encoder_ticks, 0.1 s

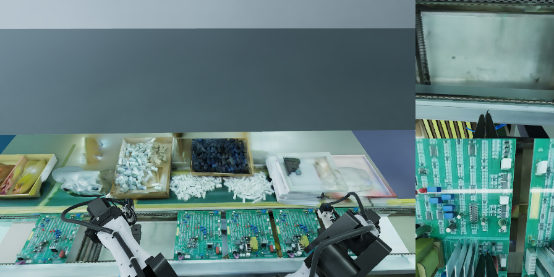R joints -59 98 53 -39 -12 -58, 183 -395 101, 24 2 -97, 0 -100 -2, 0. L joints 43 72 48 -57 7 40, 177 302 175, 20 4 -98, 5 -100 -3, 0. Camera -92 49 947, 69 -2 -72, -3 -100 1
1378,3160,2649,1600,1912,1390,0,2538,2866,2594,1401,2123,2506,0

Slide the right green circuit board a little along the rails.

1387,3143,2644,1593,1913,1401,0,2598,2930,2661,1410,2157,2596,0
